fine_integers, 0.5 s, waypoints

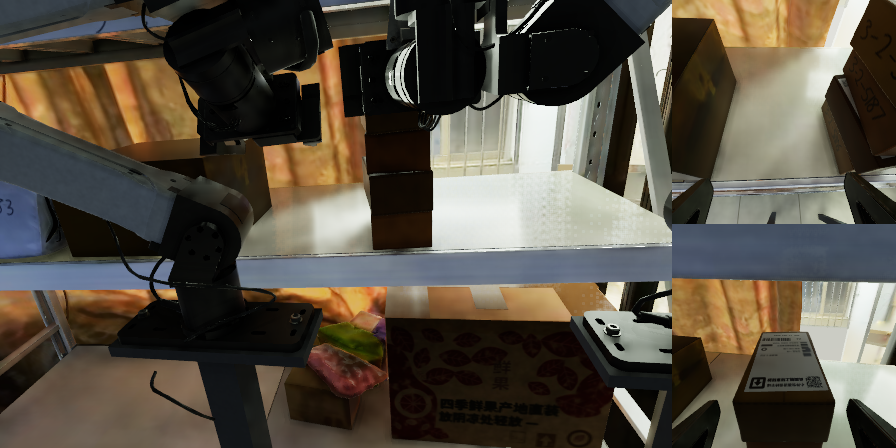R 169 36 232, 98 19 -1, 19 -98 1, 92. L 151 190 170, 84 3 -54, 6 -100 4, 92. Camera -312 21 236, 91 20 -35, 18 -98 -9
16915,3588,23215,-21332,-2147,-21231,9220,15075,19028,17009,27480,1193,15011,9220

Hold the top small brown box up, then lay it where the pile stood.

17677,3858,23117,-21325,-1625,-21346,9220,15118,19207,16809,27574,1183,15058,9220
